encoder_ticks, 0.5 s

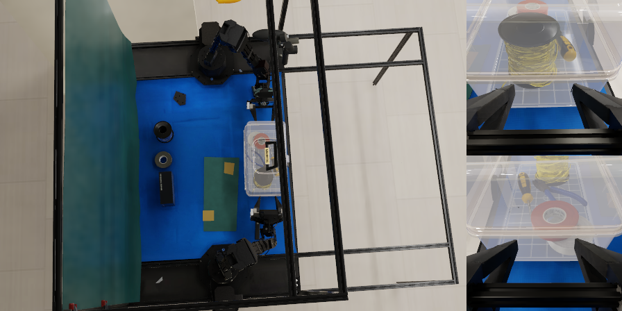R joints 62 12 52 74 -62 -28, -216 -152 87, 3 95 -31, 100 -3 2, 61. L joints -67 7 60 -73 -63 24, -208 187 90, -6 -95 -31, -100 7 -2, 60. Camera -38 548 2556, -1 -22 -98, -100 6 0
2757,2183,2638,2893,1344,1735,61,1290,2126,2728,1223,1334,2324,60

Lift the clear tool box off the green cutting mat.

2784,2271,2534,2923,1309,1725,61,1258,2221,2629,1192,1291,2325,61
